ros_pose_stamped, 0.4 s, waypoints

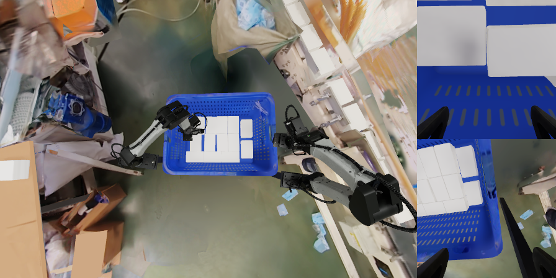R 187 -316 884, 7 4 -100, -2 -100 -5, 93. L 227 244 536, -1 7 -100, -99 -11 0, 94. Camera 59 -3 1757, 11 8 -99, 13 -99 -6
right_pose: {position: {x: 0.1869, y: -0.3159, z: 0.8836}, orientation: {x: -0.999, y: 0.009, z: -0.035, w: 0.023}}
right_gripper: {position: 0.0929}
left_pose: {position: {x: 0.2269, y: 0.2439, z: 0.5365}, orientation: {x: -0.746, y: 0.666, z: 0.026, w: 0.021}}
left_gripper: {position: 0.0940}

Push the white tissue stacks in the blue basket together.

right_gripper: {position: 0.0940}
left_pose: {position: {x: 0.2263, y: 0.2510, z: 0.5251}, orientation: {x: -0.743, y: 0.668, z: 0.032, w: 0.030}}
